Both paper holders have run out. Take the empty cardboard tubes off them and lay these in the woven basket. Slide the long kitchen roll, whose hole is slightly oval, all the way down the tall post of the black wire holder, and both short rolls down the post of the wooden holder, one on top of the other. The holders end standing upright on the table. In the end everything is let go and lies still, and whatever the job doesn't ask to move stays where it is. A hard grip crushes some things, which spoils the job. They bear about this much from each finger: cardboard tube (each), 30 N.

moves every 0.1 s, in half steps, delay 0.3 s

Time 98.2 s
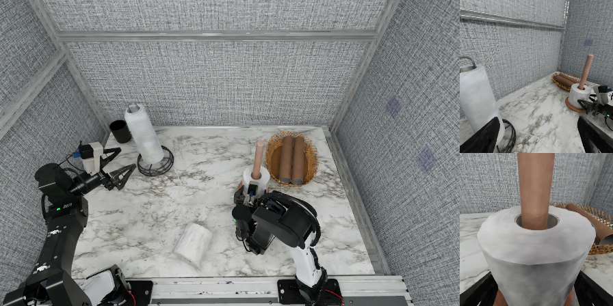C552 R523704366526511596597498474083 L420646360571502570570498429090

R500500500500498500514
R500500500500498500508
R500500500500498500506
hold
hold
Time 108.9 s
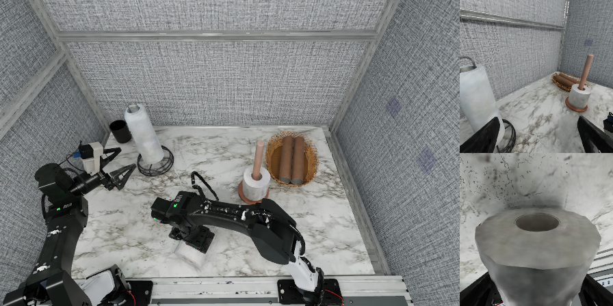C552 R469706312500600494591497459088 L420646360571502570570498429090

R484504507501500506490
R488480504
R493458503501500503490
R491436504
R485420505503500507490
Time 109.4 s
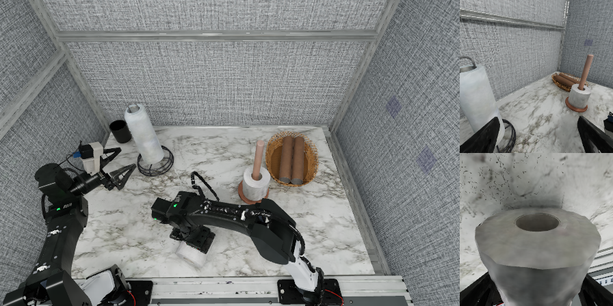C552 R469706312502600494591496459088 L420646360571502570570498429090

R488438504503500507490
R497464501
R502486497
R499490497
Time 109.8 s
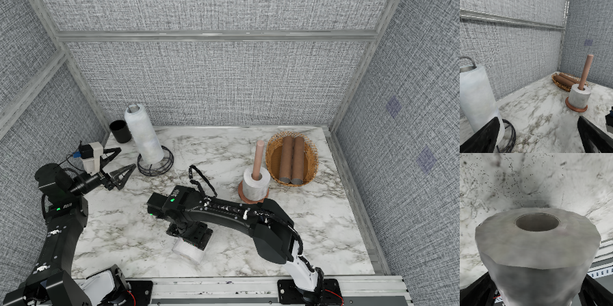C552 R467697313500600495591498459088 L420646360571502570570498429090

R493490500
R490490501501500506490
R491490499501500506490
R491490499501500506490
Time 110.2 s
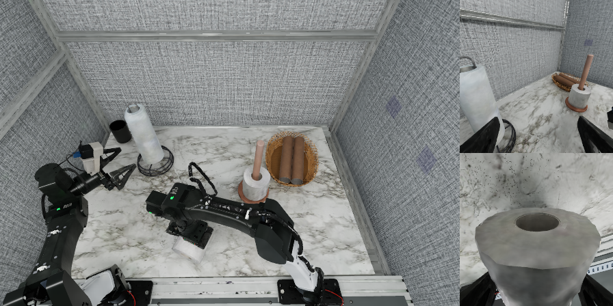C552 R469696312502600494591496459088 L420646360571502570570498429090

R493490500501500506490
R492490502501500506490
R492492502
R494492501
R496496500
R497496501
R498496499
R500496500
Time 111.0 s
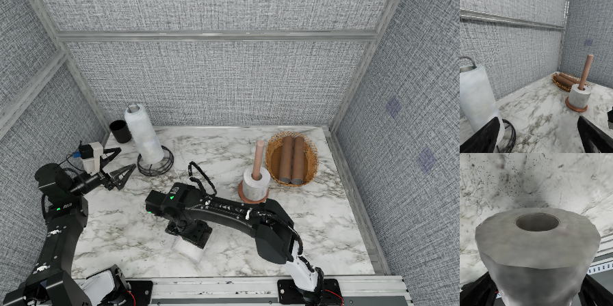C552 R468696313501600495591497459088 L420646360571502570570498429090

R501496498
R501496498
R501496498
R501496498
